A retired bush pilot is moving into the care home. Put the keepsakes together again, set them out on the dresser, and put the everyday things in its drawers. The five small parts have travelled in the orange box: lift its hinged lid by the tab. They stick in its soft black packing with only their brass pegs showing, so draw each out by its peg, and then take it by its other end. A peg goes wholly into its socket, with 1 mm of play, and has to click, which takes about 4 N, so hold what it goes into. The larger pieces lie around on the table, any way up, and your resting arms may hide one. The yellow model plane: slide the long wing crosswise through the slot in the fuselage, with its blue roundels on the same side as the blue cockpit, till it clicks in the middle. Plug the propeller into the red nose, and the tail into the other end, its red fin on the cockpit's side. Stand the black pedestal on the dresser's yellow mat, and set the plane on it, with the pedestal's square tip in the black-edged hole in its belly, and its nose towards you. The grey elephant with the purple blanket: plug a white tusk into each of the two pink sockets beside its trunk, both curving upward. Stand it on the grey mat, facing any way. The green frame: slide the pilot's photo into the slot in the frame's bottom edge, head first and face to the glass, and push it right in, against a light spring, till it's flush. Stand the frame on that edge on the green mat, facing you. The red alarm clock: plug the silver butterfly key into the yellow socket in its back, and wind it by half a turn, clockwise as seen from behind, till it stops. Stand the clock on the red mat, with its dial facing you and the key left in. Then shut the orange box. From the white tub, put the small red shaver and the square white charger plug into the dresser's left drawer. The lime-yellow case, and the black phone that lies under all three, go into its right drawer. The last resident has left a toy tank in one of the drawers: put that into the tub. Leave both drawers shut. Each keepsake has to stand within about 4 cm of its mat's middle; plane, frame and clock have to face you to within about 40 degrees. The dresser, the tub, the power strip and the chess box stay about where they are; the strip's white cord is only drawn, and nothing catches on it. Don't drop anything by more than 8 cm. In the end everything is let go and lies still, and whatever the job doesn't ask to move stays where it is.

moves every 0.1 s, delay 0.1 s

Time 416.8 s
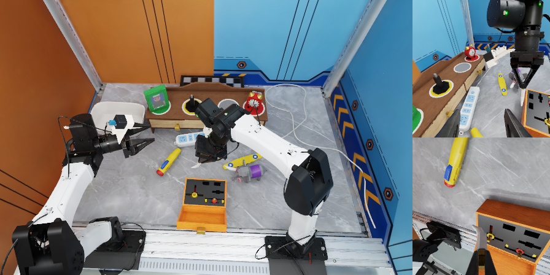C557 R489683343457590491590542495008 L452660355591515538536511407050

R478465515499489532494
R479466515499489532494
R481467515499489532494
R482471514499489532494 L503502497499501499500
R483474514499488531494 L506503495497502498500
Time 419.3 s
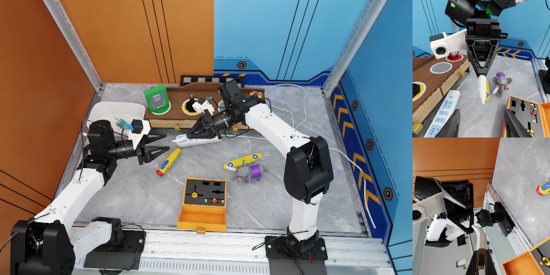C557 R479664355409532472531595509008 L464665350595515528529497404050

R500502503498499502494 L499499504500497501500
R500502503498499502494 L499499504500497501500
R500502503498499502494 L499499504500497501500
R500502503498499502494 L499499504500497501500
R500502503498499502494 L500499503
R500502503 L500498502
R500502502 L500498501
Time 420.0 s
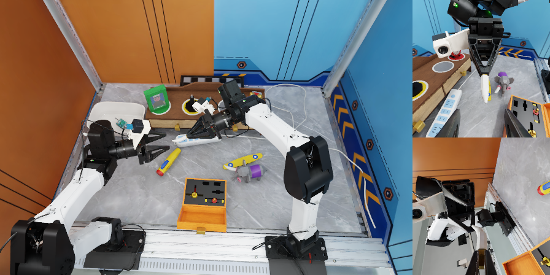C557 R479664355409531472530595508008 L464665350594516530531498405050

L500497501
R500498501 L500497500
L500497500
L500497500
L500497500
L500497500
L500497500
L500497500
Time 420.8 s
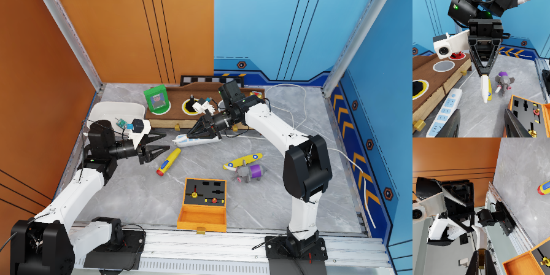C557 R480665355409530471529595507008 L464665351594516530531497405050

L500497500
R499498500 L500497500
R499498500 L500497500
L500497500
L500498500
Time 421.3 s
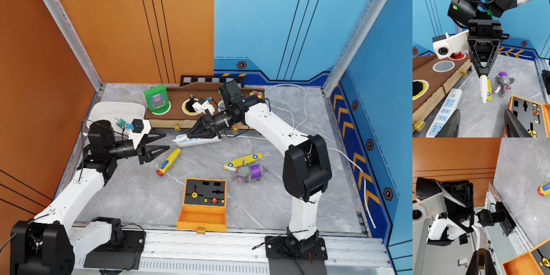C557 R480665356409530471529595508008 L464665351594516530531497405050

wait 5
L502500501
L504501502
L513503504499499499500
L519504506498498499500
L516505507
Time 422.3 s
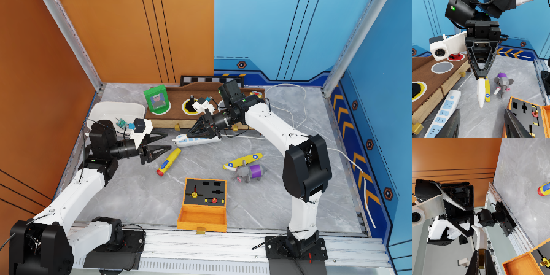C557 R479665356409530471529595508008 L465664350594516530531497405050

L513507510498497500500
L511508511499496500500
L512508510
L510505509
L507504509
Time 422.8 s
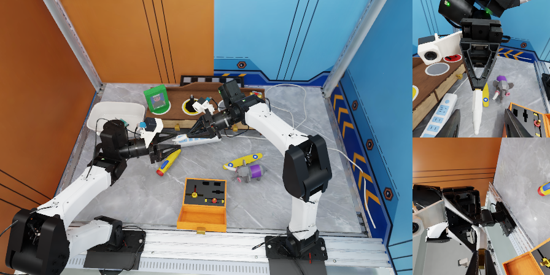C557 R479665356409530471529595508008 L473666351594517530531494405050

L507504508
L508503508
L508503507
L506502507
L504500506
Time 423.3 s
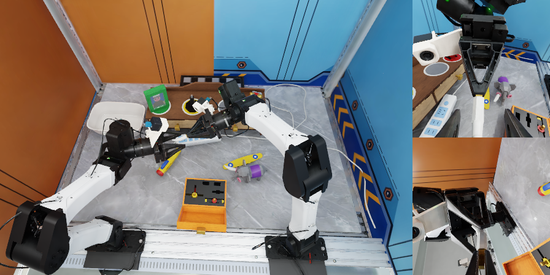C557 R479665356409530471529595508008 L476667353594517531532494405050

L503499506
L502499505
L501499505
L501500504
L501500504
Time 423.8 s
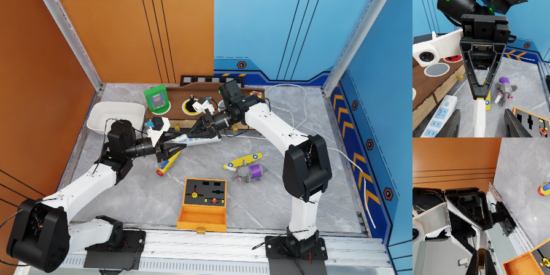C557 R479665356409530471529595508008 L477667353593517531533494406050

L501500504
L501500503
L501500503
L501500503
L501500503
L501500503
L501500503
L501500503
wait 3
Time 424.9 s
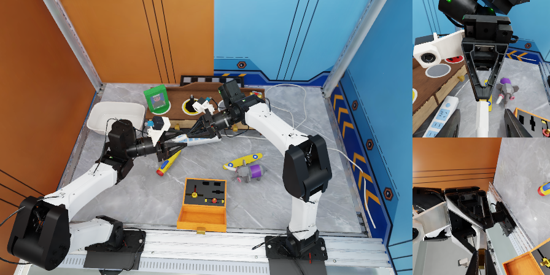C557 R479665356409530471529595508008 L477667354593517532533495406050

hold
L500500500500500500460
L500500500500500500460
L500500500500500500468
L500500500500500500488
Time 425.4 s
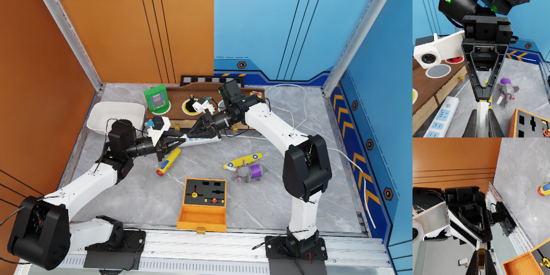C557 R479665356409530471529595508008 L477667354593516532533495406013

L500500500500500500489
L500500500500500500489
L500500500500500500489
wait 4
R500500500500500500522
R500500500500500500522
R500500500500500500517
hold
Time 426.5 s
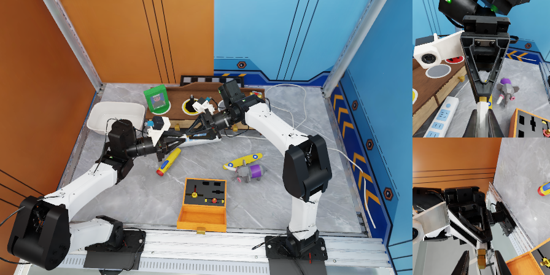C557 R479665356409530471529595508028 L477667354593516532533495406012

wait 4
R504499501
R507498502
R518496505502499500540
R530495508503499499540
R536500505509499498528
R538507497514497497507
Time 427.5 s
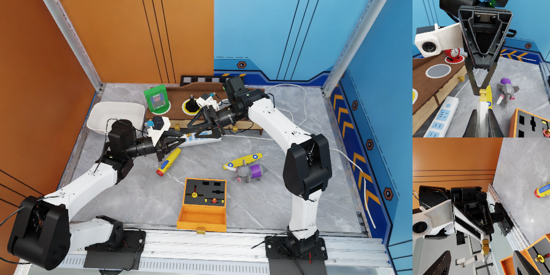C557 R484662359409531473529595512069 L477667354593516532533495406012

R536516489519494496500
R536518485523493495500
R538521483526491494500
R539521483527490493500
R540522485528488493500
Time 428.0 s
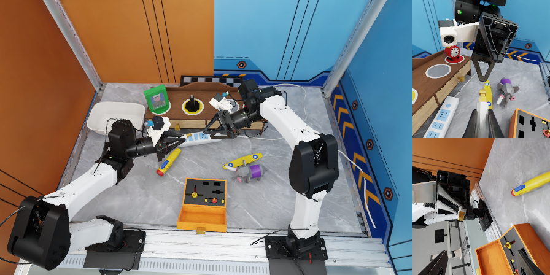C557 R497668358412541476531588535074 L477667354593516532533495406012

R542524485528487493500
R545524486527487493500
R547521487527487493500
R548515489527487493500
R548511490527486494500
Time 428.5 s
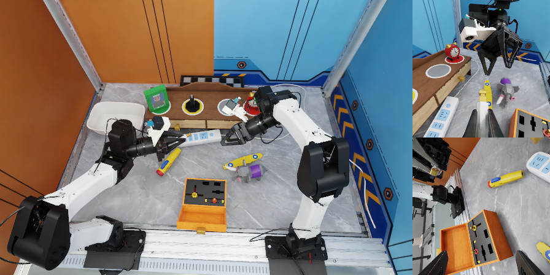C557 R511676356418554482531569566074 L477667354593516532533495406012

R549508490527486493500
R549507489526486493500
R548508488525486493500
R547509487524485493500
R545516486522484492500
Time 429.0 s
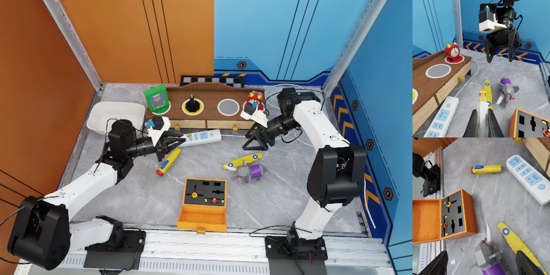C557 R529679357424565493525539589074 L477667354593516532533495406012

R543521485521482492500
R538528482518480492500
R534533481517478492500
R524527482512482494500
R519528483509483495500
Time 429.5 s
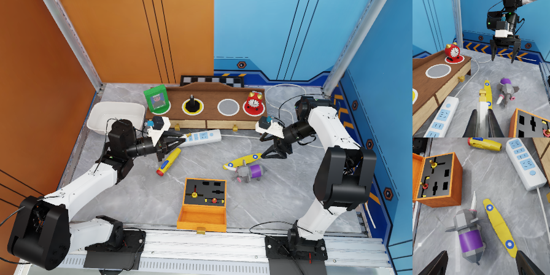C557 R544688355431572497509513599074 L477667354593516532533495406012

R515528483507484496500
R514529482504486496500
R513529482502488497500
R510522485500491497500
R507520485498493498500
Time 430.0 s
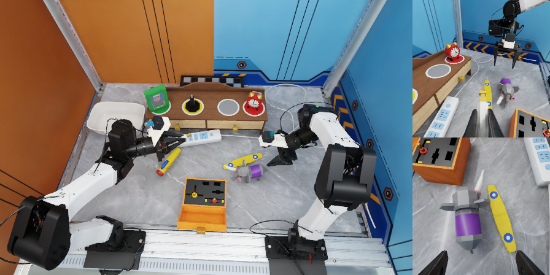C557 R548695352434575495494501600074 L477667354593516532533495406012

R505517485497494498500
R504518483496495499500
R504517483495496499500
R503516483495496499500
R503515484495496498500
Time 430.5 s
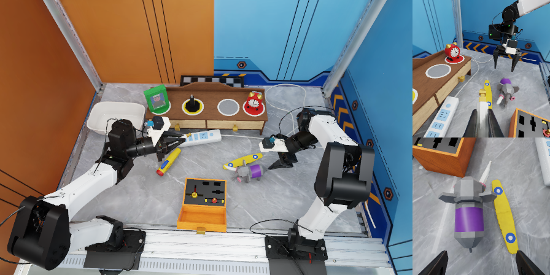C557 R549700351435576494485496599074 L477667354593516532533495406012

R503514484494497498500
R502512484494498499500
R501510484493499499500
R501509484493499499500
R501507485493500499500
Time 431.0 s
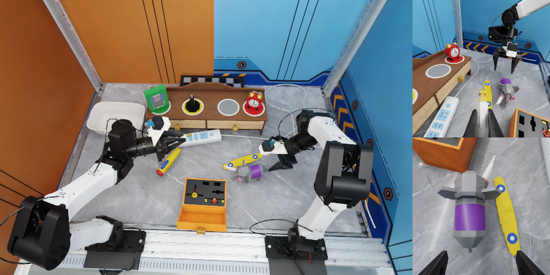C557 R550703351436577493483494598074 L477667354593516532533495406012

R501507484492500499500
R501507484492500499500
R501507483492500499500
R501506483492500499500
R501506483492500499500
R501506484492500499500
R501506484492500499500
R501506484492500499500
R501506484492500499500
R501506484492500499500
R501505485493500499500
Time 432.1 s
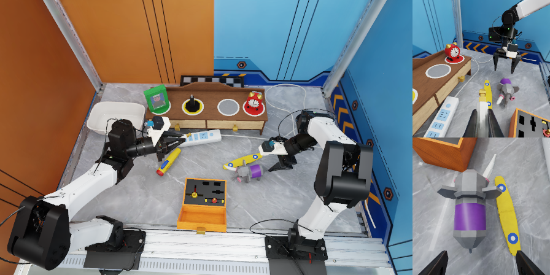C557 R550703350436577493483495598074 L477667354593516532533495406012

R501503488494500499500
R501500492496500500500
R500499494497500500500
R500499495
R500499495
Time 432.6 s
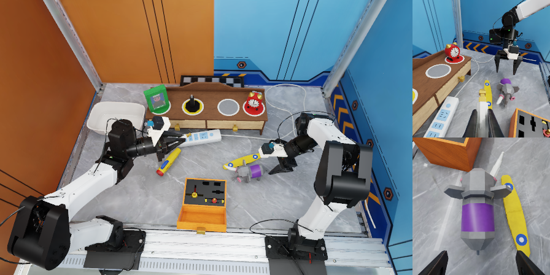C557 R550704348437577490482498598074 L477667354593516532533495406012

R500499495
R500499496
R500499496
R500499496
R500499496
R500499496
R500500496
R500500497
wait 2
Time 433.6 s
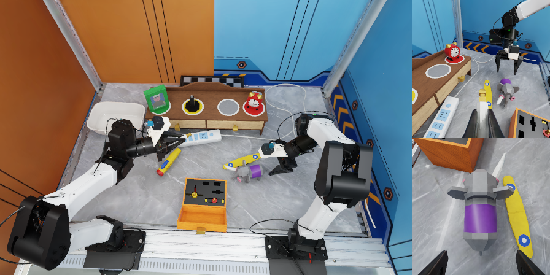C557 R550704347437577489482500598074 L477667354593516532533495406012

hold
R499502499
R498504499
R492510498
R488515498
R489514501
R489512505503500501500
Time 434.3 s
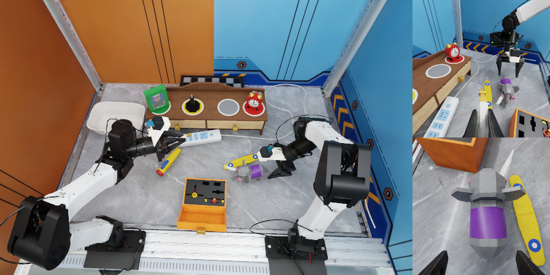C557 R548707344437576486482503598074 L477667354593516532533495406012

R490511508504501501500
R489511507504501501500
R489510507504501501500
R491506508504501502500
R491505509504501502500
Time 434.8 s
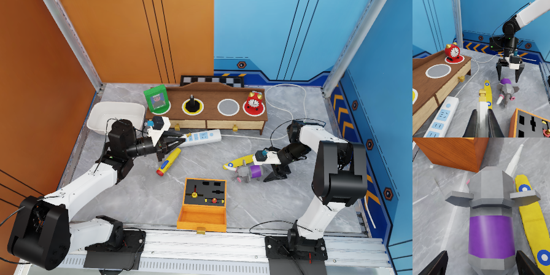C557 R545712344438577486482503598074 L477667354593516532533495406012

R491505507503501502500
R489506506503501502500
R490505506503501502500
R492503507503501502500
R494501507503501503500
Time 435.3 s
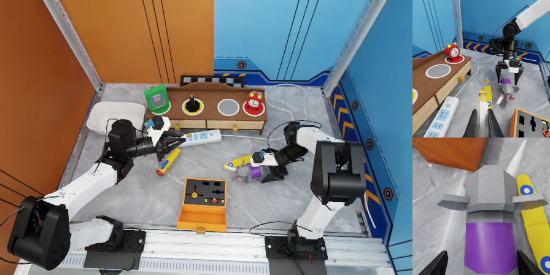C557 R544714344438577486482503598074 L477667354593516532533495406012

R495500507503501503500
R495499506502501503500
R495499506502501503500
R495499506502501503500
R495498506503501503500
